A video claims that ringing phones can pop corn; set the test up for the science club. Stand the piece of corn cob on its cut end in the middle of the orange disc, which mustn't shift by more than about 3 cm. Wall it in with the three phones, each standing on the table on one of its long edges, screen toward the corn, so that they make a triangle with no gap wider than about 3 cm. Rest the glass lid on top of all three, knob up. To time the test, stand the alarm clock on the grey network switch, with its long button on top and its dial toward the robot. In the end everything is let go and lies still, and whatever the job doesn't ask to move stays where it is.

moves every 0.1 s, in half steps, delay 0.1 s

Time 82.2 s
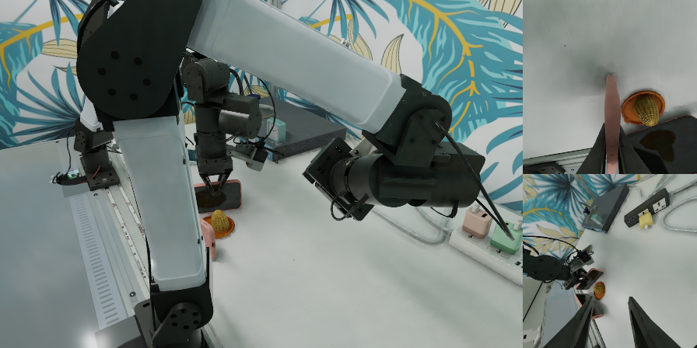C529 R523567366483548586571566477046 L475598403500600503526503403017

L500502500500500500521
L495490504
L495484504
L495486504
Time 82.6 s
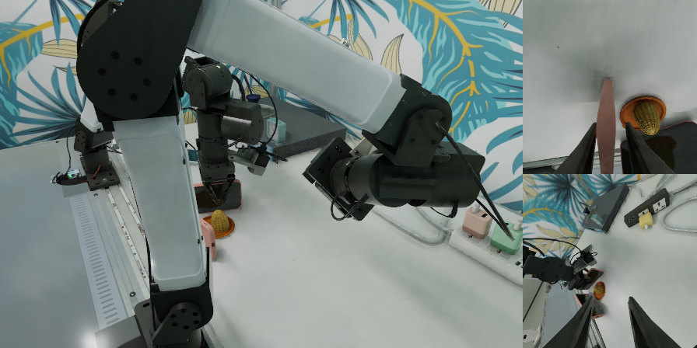C529 R523567366483548586571566477046 L476601402500600503526503404038

L495466504
L495446504
L496428502
L502414501
R489494526489494503500 L500414500
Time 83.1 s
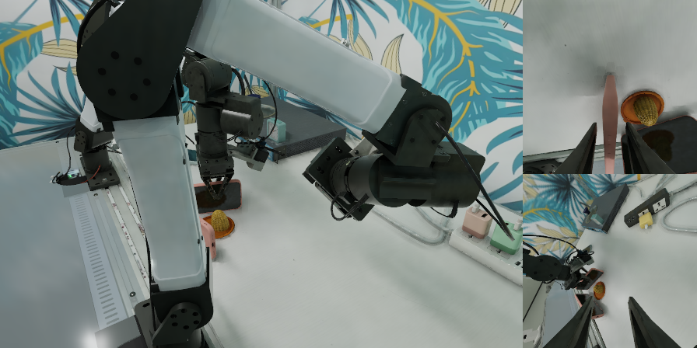C529 R523567366483548586571566477046 L476595402500600503526503404038

R477488552478490505500 L493420503
R477484556474488505500 L490438505
R486482562471494501500 L481450526501508498508
R491486565469500500500 L473456547500512496508
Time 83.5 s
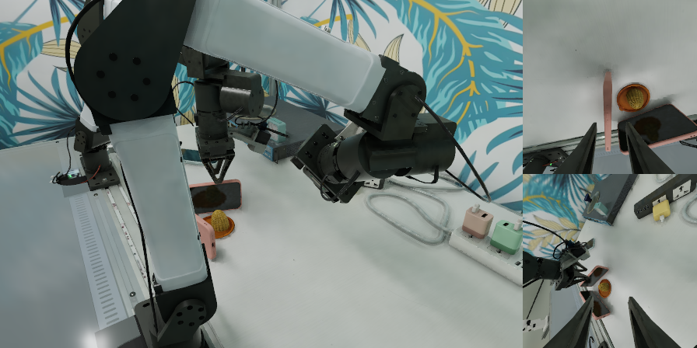C529 R518566375474556579571566477046 L475587402501600503526503403041

R485492573468502499500 L468458563501516491500
R483492577472506497500 L469468577500518488510
R490492574475510494500 L476482584499520486510
R493492576477514491500 L481492587499522483506
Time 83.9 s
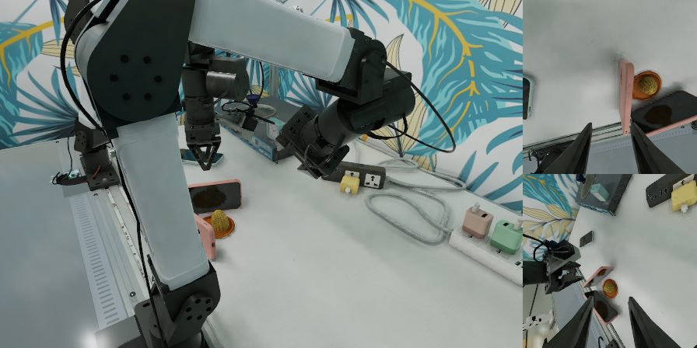C529 R511566385469565569571564471046 L468583411502600502520502402052

R506490558485514491500 L496494563499520483500
R503486560490516489500 L498492560500522481511
R497486566492516490500 L498494564501524479510
R485482578492516490500 L487496581501526479505
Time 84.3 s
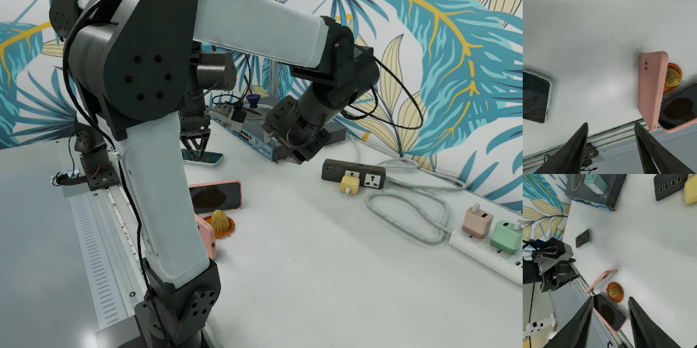C529 R505566394471573562571560462046 L463583423507600501511500401065

R494480567497514489500 L495492565500522481500
R497476566501518491500 L497492562501524479510
R493478569502520492500 L497496562501526479510
R481472580504518490500 L485500578500526481506
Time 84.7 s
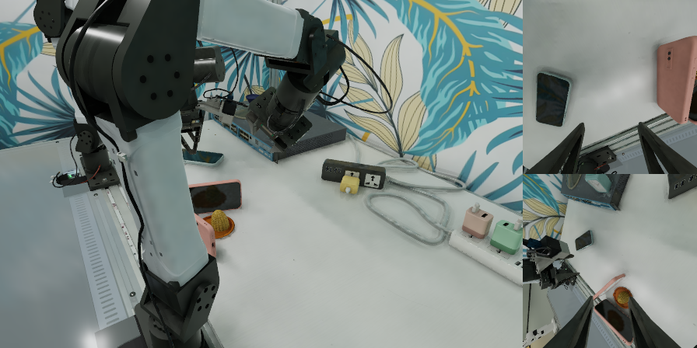C529 R499565402474576560570558458046 L459584435513599501503500400074

R487472570506516490500 L494494560499522483500
R489470571510518492500 L494496555500526481509
R485472570510520495500 L493502557498528480509
R471470581512520496500 L484508572497528482505
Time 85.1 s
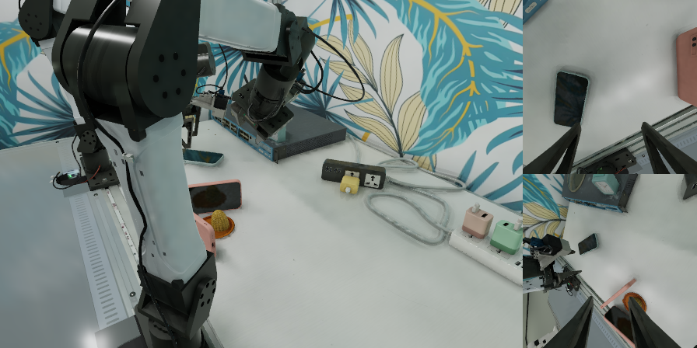C529 R493563409476576560569557456046 L455585445518598500497500400081

R480472570512516496500 L493500557499524483500
R482470571514520497500 L497504550500528481508
R476470572517522496500 L495512553498532480508
R463468578518520497500 L488518565498530480500
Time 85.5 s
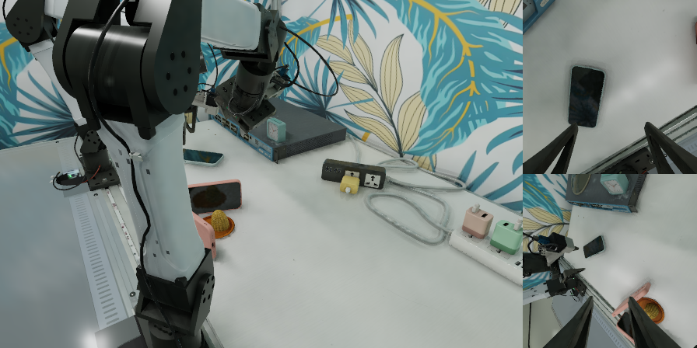C529 R484562416479575562566558453046 L450588457523597497489499401091

R471470569518518497500 L496510552500528481500
R482474564517518499500 L504510535501528479500
R488476558517518499500 L508512529500526481500
R484478556516516501500 L505516529499522483500
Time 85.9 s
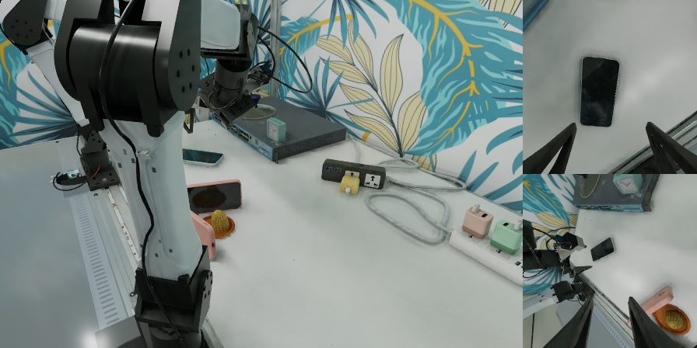C529 R477560422480573566564560453046 L446591464526597495483499402091

R487480551516514501500 L509512527501518484500
R492482547514514499500 L511510521501518484500
R497484543514512499500 L511510516501514487500
R496486540513510498500 L511508516500512488500
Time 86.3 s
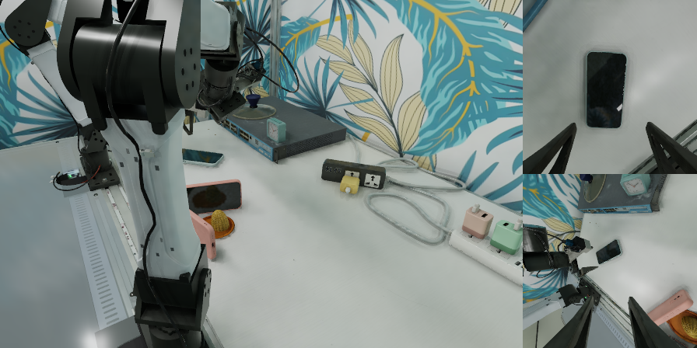C529 R472559426481570569561563452046 L445594469529595493477500403091

R496488537513510498500 L512508515499510490500
R494490536511508497500 L509508515499510490500
R494490536511508497500 L508510514498510492500
R499494532511508497500 L508506510498508492500
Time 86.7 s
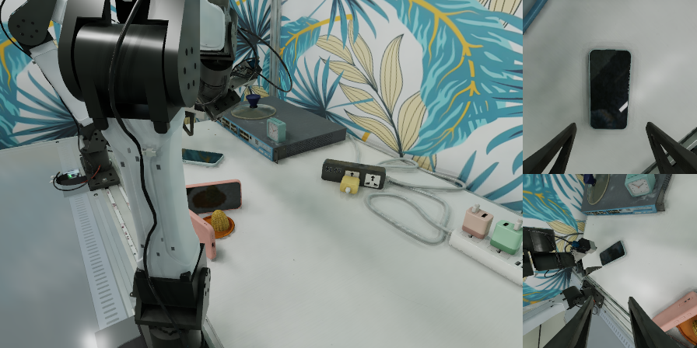C529 R470558427482568571560565453046 L444596471531595493474501403091

R504494531509508496500 L510502506498506492500
R507492528509506496500 L512500503498506492500
R508494526508506495500 L512498503498504492500
R508494526508506495500 L511498502497504493500
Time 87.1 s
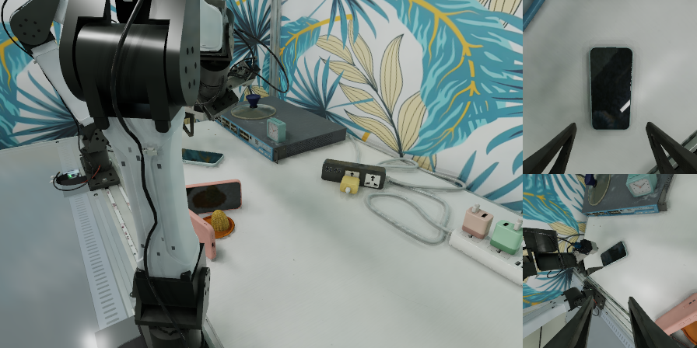C529 R470558428482568571559565452046 L444596471531595492472501404091

R506494525508506495500 L511498502497502493500
R506492520507504497500 L509500501
R505490515508502498500 L507498500
R504488509506502499500 L504500500
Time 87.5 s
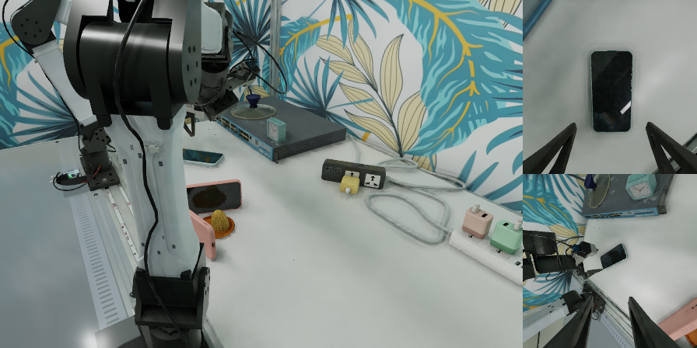C529 R470559430485567573559565452046 L446596472534594491471501404091

R503492507
R502496501
hold
hold
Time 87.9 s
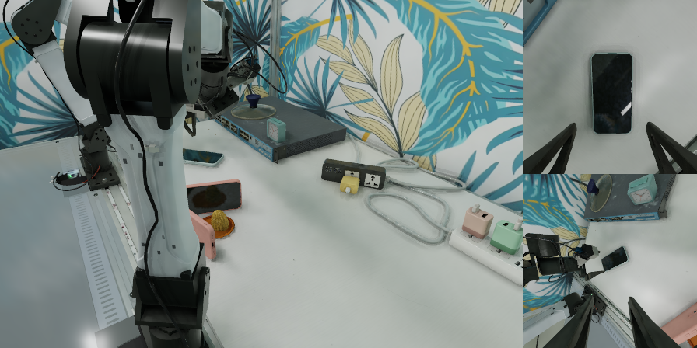C529 R471558431486566574559566453046 L446596472534594491471501404091

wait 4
L499518497
L500532496
L500536496
L506530499
L510522504
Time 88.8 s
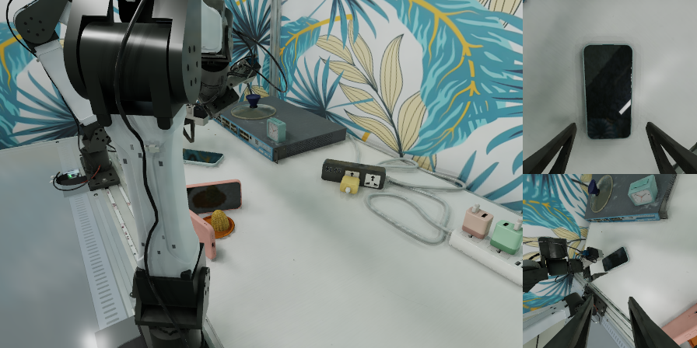C529 R471557431486566574559566453046 L444602470532594489471499404091

L511520505
L510514504
L510512504
L508512502
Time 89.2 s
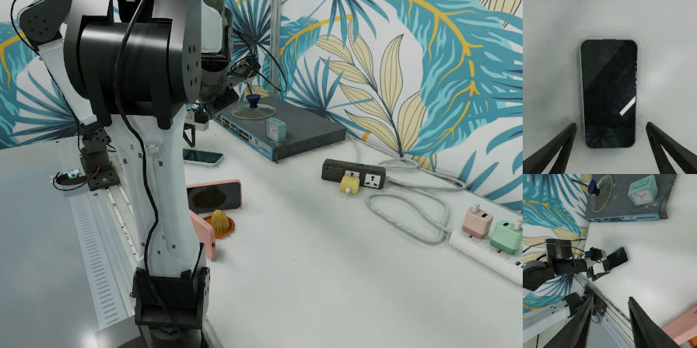C529 R471557431486566574559566453046 L445605471533594490471500404091

L506516501
L504518500
L506512501
L506506501
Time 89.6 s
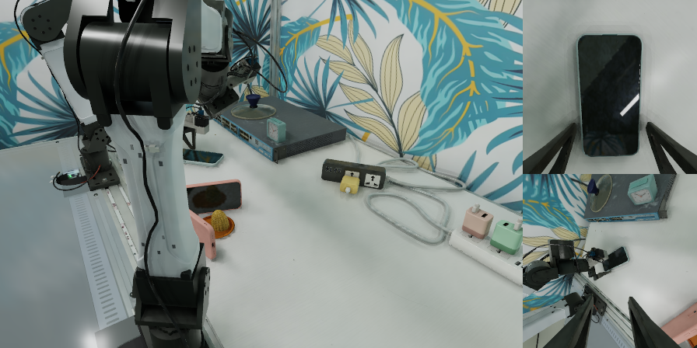C529 R471558431486566574559566453046 L445608471533594490471500404091

L508500502
L506500501
hold
hold
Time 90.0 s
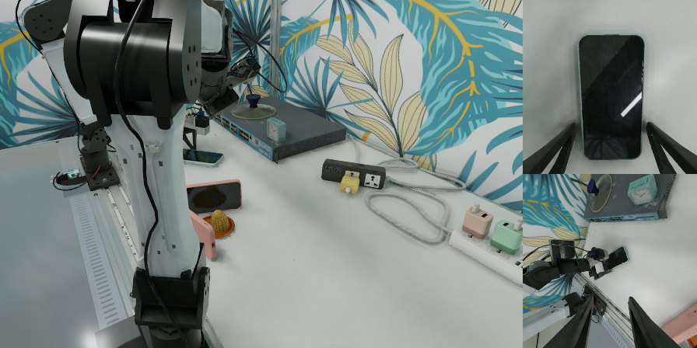C529 R471558431486566574559566453046 L445608471534594490471501404091

hold
hold
hold
hold
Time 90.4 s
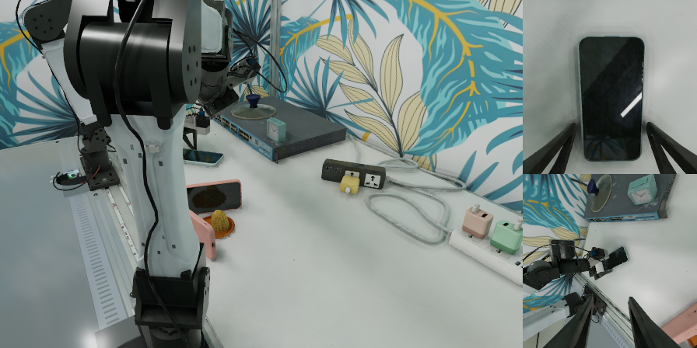C529 R471558431486566574559566453046 L446608471534594490472500404091

hold
L499498502502500501460
L499498502502500501460
L499498502502500501460
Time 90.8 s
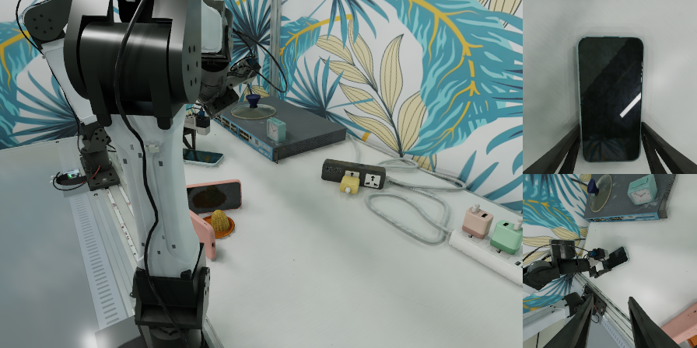C529 R471558431486566574559566453046 L446608471534594490472500404074

L499498502502500501460
L499500502502500501460
L499468502
L501438503
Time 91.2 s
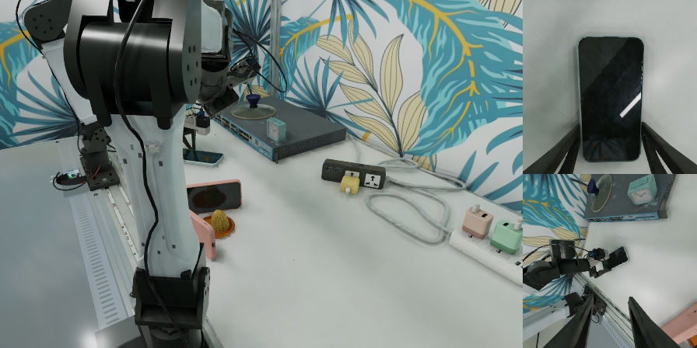C529 R471558431486566574559566453046 L446608471534594490472500404074

L507412493494494494490
L517398480488488485490
L518416459475480480490
L521436440463476477490
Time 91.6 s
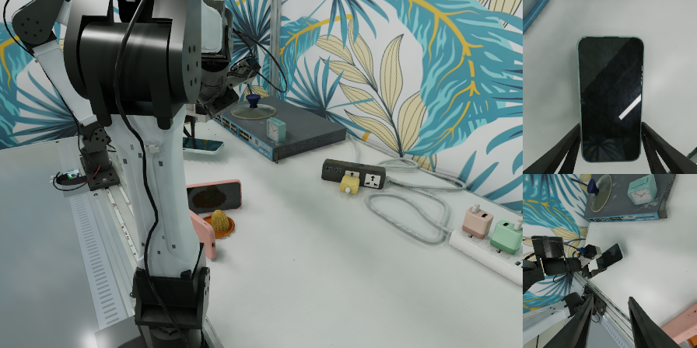C529 R471558431486566574559566453046 L446596471536593492477501403074

L526448431455472474490
L531450430452470471490
L531452430452468468490
L536450433451466465490
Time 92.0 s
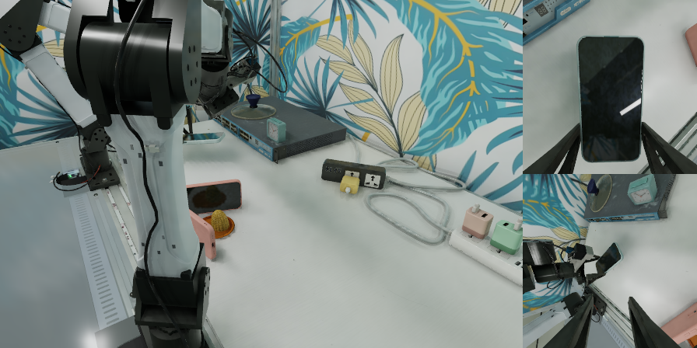C529 R471558431486566574559566453046 L448591462546587482491484402074

L543444437452466463490
L548438441453466462490
L549436443454466460490
L549434443456466461490
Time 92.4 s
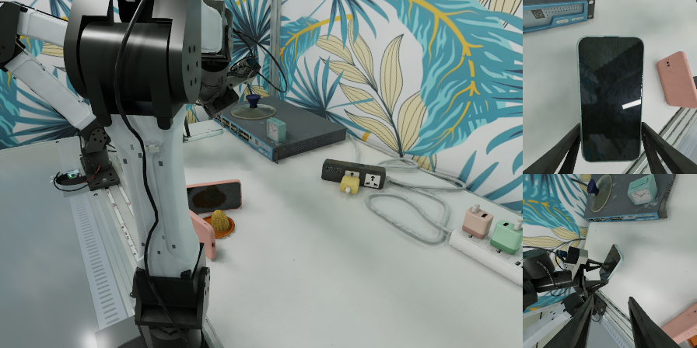C529 R471558431486566574559566453046 L450587452559577476506466406074

L550432446457466459490
L552428450457464459490
L551426459457462459490
L554424465460458459490
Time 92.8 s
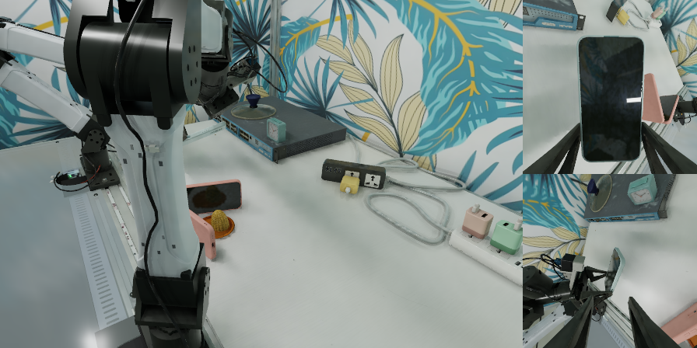C529 R471558431486566574559566453046 L453583442570565471514447417074

L549432486471466463490
L541438502481474470490
L537444516491480473490
L531450514499488476490
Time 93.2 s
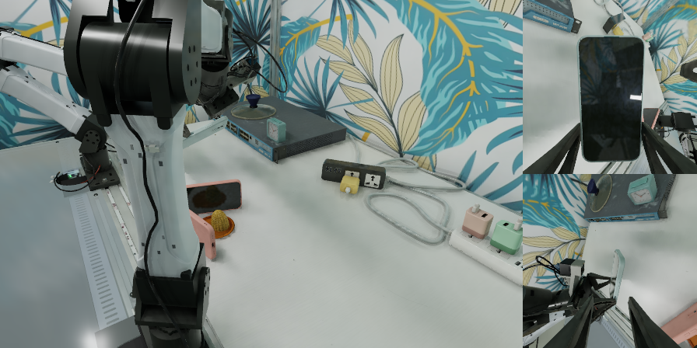C529 R471558431486566574559566453046 L456581438577558473522437426074

L527452510500494477490
L524454507503498476490
L523456505502500478490
L520462503503500480490
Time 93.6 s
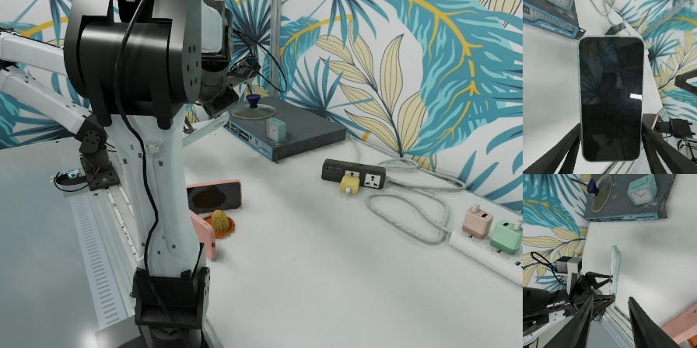C529 R471558431486566574559566453046 L457578439580554475521435427074

L515472502502500485490
L509482501501500491490
L504490500
L502496501
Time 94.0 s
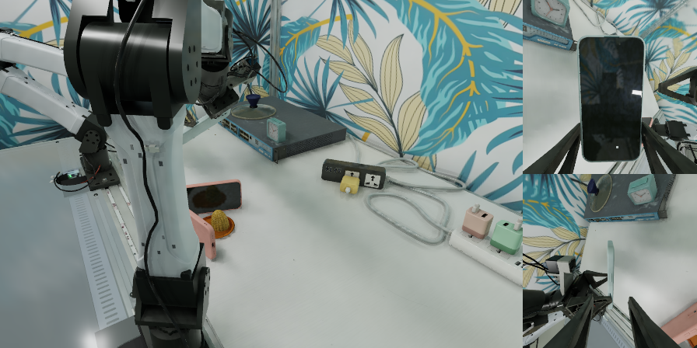C529 R471558431486566574559566453046 L459575439583549475517434426074

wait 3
R496518521502500501500
R493532538503500502500
R492542551
R490536543505500503500
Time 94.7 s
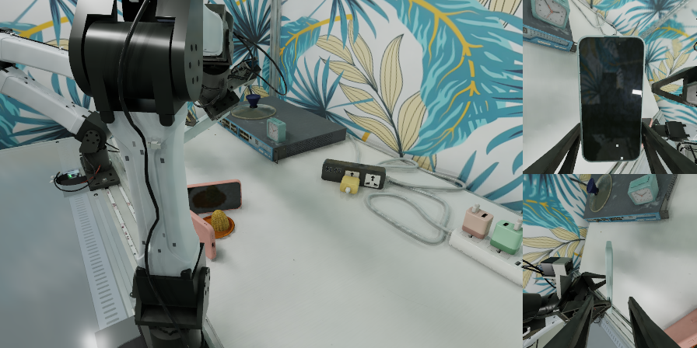C529 R471562435485566573559565452046 L459575440584549476517434426074

R489524538508500502500
R487514532509500501500
R488518530506500501500
R489526526
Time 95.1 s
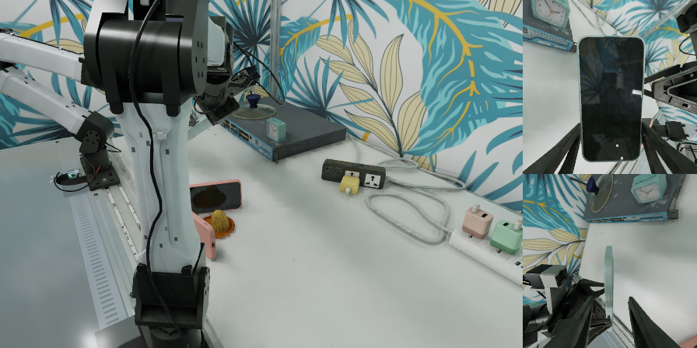C529 R470564439485564575559567454046 L459575440584549476517434426074

R491520518
R492514516
R491510518
R492514521
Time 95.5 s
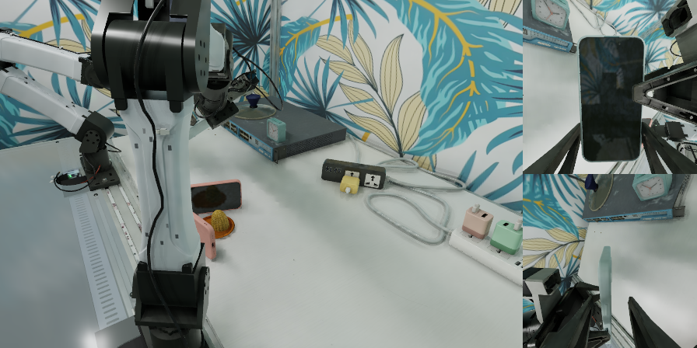C529 R470567441485564575558567454046 L459574440584549476517434426074

R492516521
R493510519
R493502515504502500460
R494498513504502500460
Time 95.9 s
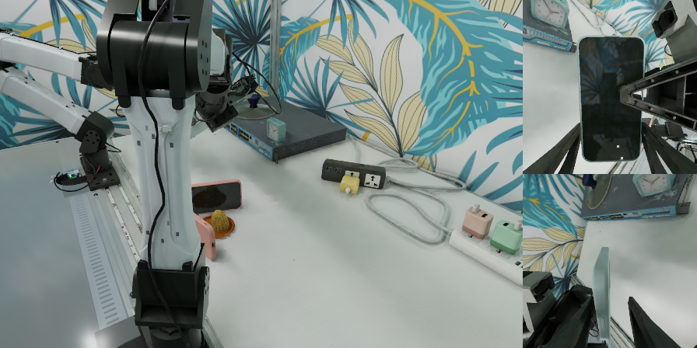C529 R469569443484565574558567454023 L459575439583549475517434426074

R495498511503502499477
R503504507501502498490
R501504506501502498490
R501504506501502498490
R501504506
R501502506
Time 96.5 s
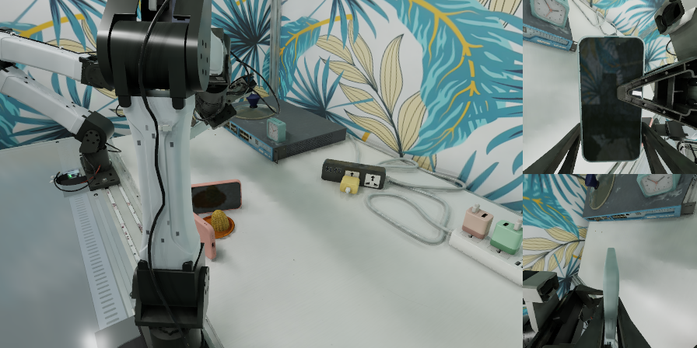C529 R468569444484564575558568455012 L459575439583550475517435426074

R502500504
R502500504 L501496498
R502500504 L501496498
R502500504 L501496498
R502500504 L501496498
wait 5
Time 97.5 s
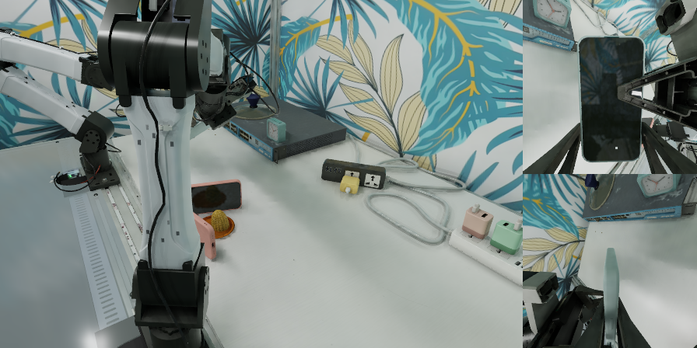C529 R468569444484564575558568455012 L459575440583550476518435426074

hold
L501498498499502497520
L501498498499502497520
L501498498501502498518
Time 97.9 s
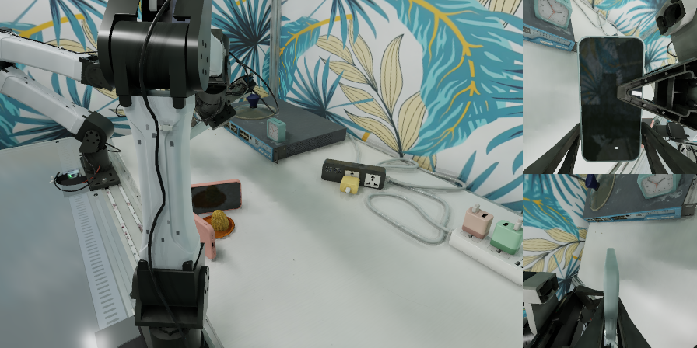C529 R468569445486564576558567454012 L459575440584549476517435426084

R496494495 L497508498
R497492493 L498508499
R497494493 L497508501
R496494495 L478492510
R496494495 L457478520
R499494494 L450466542504502505500
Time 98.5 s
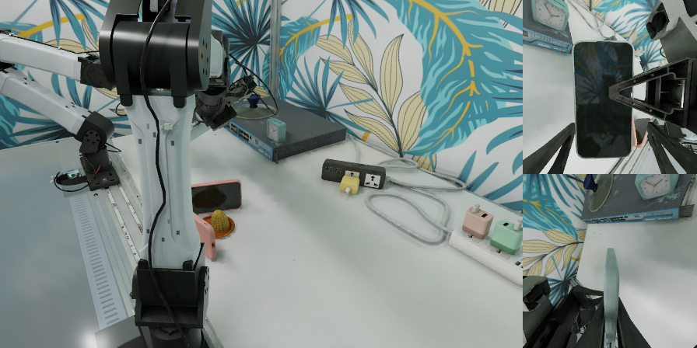C529 R469570445486564575558567454012 L458571441586546476515434426093

R498494496 L451476557509504512500
R504482474496494500490 L474518561510508525500
R509472454492490498490 L492546554511512532500
R517460435488486493490 L506556551509516531500
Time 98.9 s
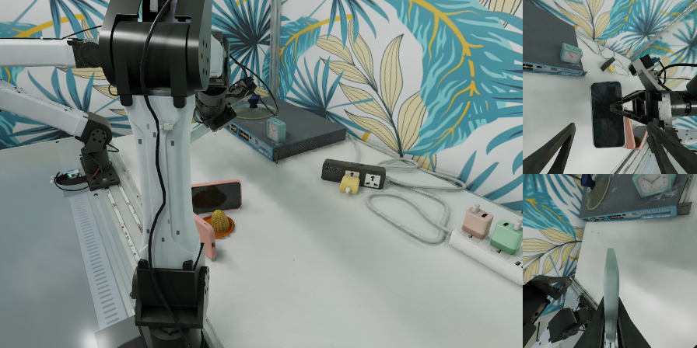C529 R469571442486568572559564451012 L457561455588544483516439422093

R512454446494488494490 L502546532507514523500
R510456445491486495490 L505530538510512518500
R509464444488484493490 L509524546511510516500
R512470435482480491490 L518518565514508516500
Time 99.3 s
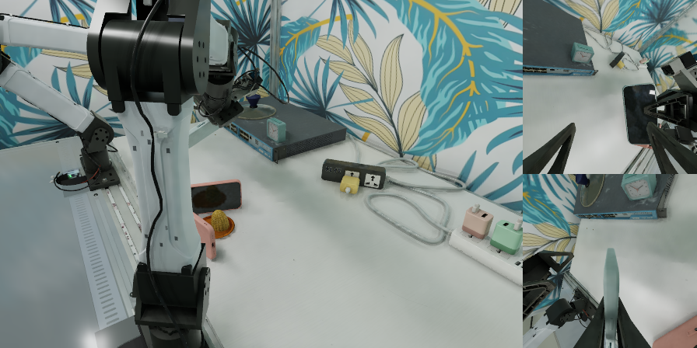C529 R473566434486572568564559451012 L461562463585550483516446418093

R508474446485484493490 L510530548508506517500
R508476446485484493490 L508534545508506517500
R506480445484482492490 L507526549509506515500
R508482437479480492490 L517520567512504515500
